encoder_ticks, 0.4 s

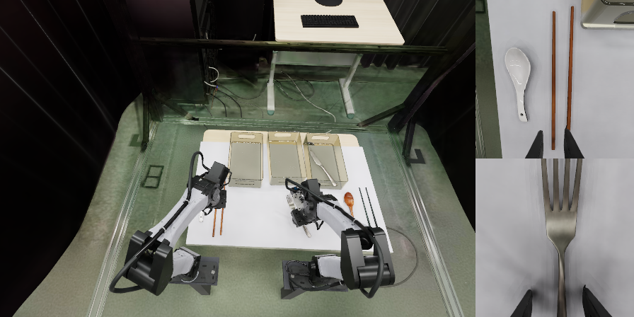R joints 8 76 33 -37 -2 -14, 214 -190 14, 16 7 -98, 39 -92 -1, 46. L joints -23 71 51 -56 -6 -21, 232 154 109, 27 0 -96, -1 -100 -1, 17. Camera -154 48 981, 56 2 -83, 4 -100 0
2139,2916,2423,1627,2020,1890,46,1790,2855,2625,1415,1982,1809,17

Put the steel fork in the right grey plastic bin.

2140,2910,2423,1626,2022,1891,2,1790,2855,2625,1415,1982,1809,17
